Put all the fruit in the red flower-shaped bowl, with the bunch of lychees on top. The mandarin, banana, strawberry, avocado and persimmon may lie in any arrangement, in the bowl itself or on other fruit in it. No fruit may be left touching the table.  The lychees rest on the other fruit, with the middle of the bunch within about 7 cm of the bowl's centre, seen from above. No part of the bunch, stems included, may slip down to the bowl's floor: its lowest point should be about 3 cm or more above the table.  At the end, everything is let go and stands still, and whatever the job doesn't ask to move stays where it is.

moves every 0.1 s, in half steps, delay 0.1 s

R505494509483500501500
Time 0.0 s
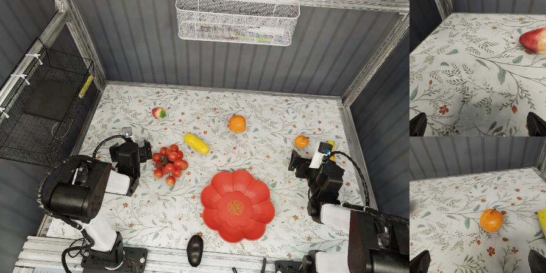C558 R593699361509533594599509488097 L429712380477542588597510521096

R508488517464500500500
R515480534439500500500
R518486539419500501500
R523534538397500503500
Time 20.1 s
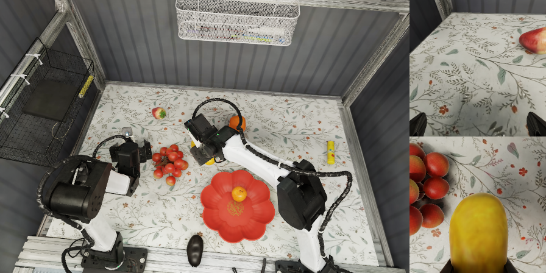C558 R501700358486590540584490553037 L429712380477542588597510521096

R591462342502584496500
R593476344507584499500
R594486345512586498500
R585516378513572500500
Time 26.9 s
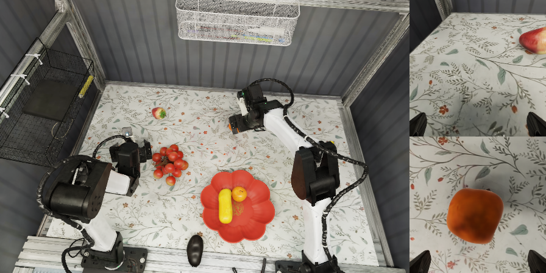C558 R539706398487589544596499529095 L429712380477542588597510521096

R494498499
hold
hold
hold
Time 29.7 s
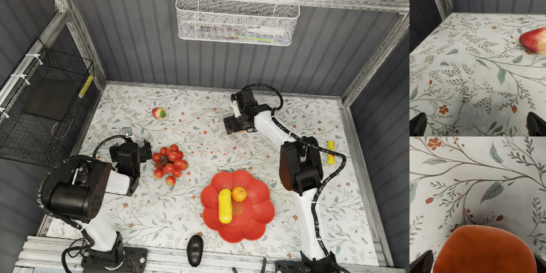C558 R535721407486588545595500530087 L429712380477542588597510521096

R503504498499502498488
R502504496499500498488
R502504496497500500488
R500504497497500500488
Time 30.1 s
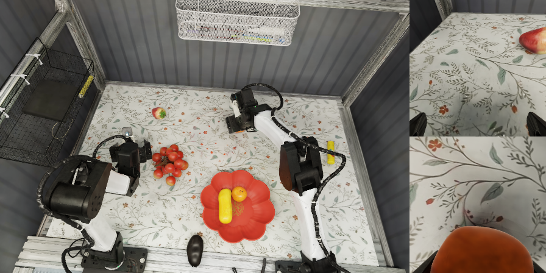C558 R535721407486588545595500530069 L429712380477542588597510521096

R500504497497500500488
R502502496499500498488
R502502496499500498494
R500502497499500498494
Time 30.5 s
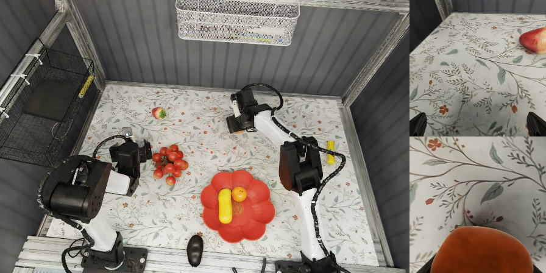C558 R535721407486588545595500530068 L429712380477542588597510521096

R501476494500500500494
R501450494500500500504
R501410466
R501372443501496502500
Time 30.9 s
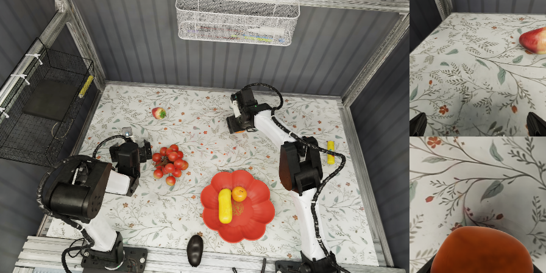C558 R536720406487590542595500530068 L429712380477542588597510521096

R500360400504494502500
R497354372508492504500
R500382349508490504500
R498412348508490504500
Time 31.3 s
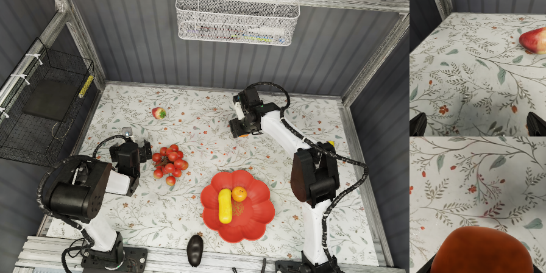C558 R536704386485591540594500535068 L429712380477542588597510521096

R500442349508490504500
R499458352511492504500
R499466352512492506500
R499468355515492506500
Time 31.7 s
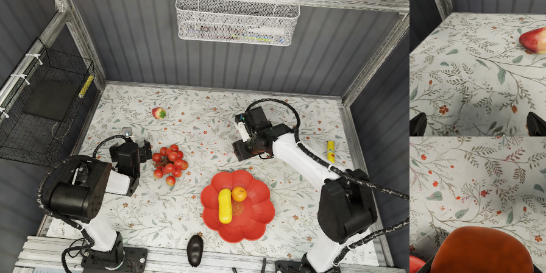C558 R537700358483592536591500542068 L429712380477542588597510521096

R500474356513494507500
R502480358513496507500
R503492357511496507500
R505502355509496505500
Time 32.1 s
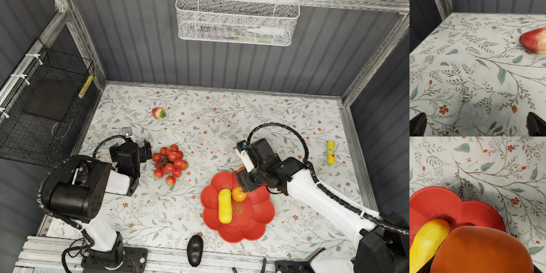C558 R536699332479590538587500548068 L429712380477542588597510521096

R508508376508500504500
R512512396505502503500
R513508443504508502500
R515504478504510502500
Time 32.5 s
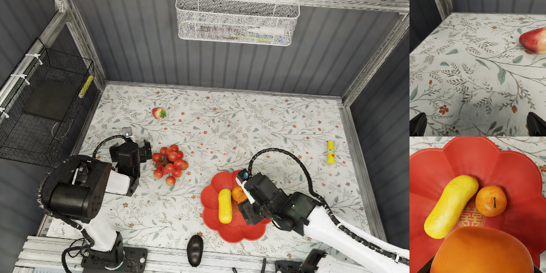C558 R536701313475589538584500554068 L429712380477542588597510521096

R514498499504512502500
R511498501504508502500
R508498501504506502500
R508498501504504502500
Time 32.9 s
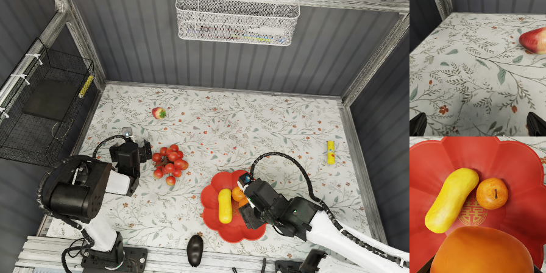C558 R537701313477589539586500551068 L429712380477542588597510521096

R506496501
R503496500
hold
hold
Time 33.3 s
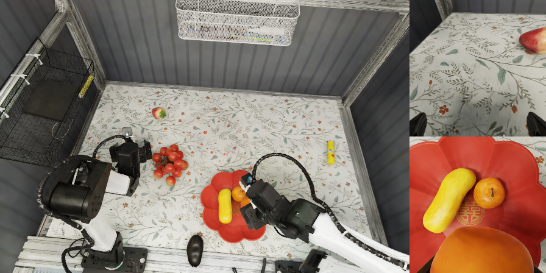C558 R538700313477588541587500549068 L429712380477542588597510521096

hold
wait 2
R498524501500496500500
R498550504500494500500
R498572504500484500500
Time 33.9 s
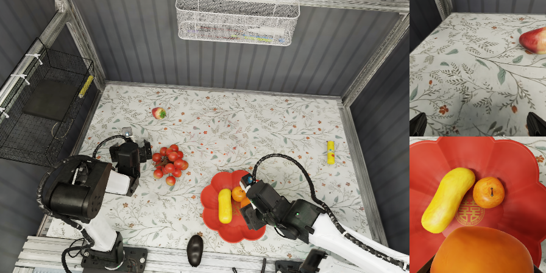C558 R538704312477589541587499550068 L429712380477542588597510521096

R492578506501472502500
R486562511502468506500
R477544513503468507500
R472526513505474509500
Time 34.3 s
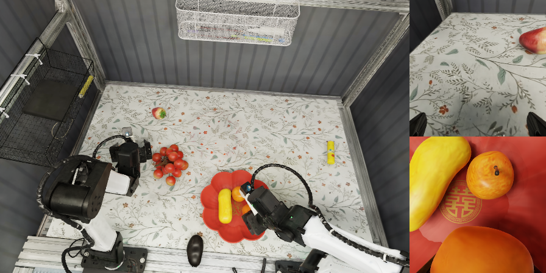C558 R541717312477590537582498557068 L429712380477542588597510521096

R475520510505482509500
R481514505503488507500
R485506504502492506500
R488500504501494504515
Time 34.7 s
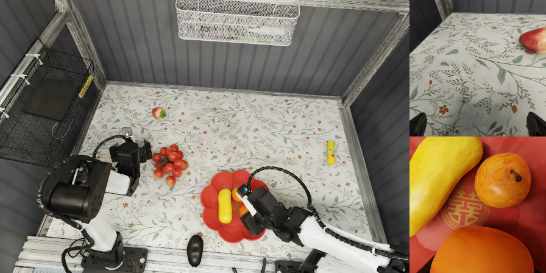C558 R539719313472588538579498562068 L429712380477542588597510521096

R490500503500494503515
R493502501497494502510
R494504499497494502500
R494502499
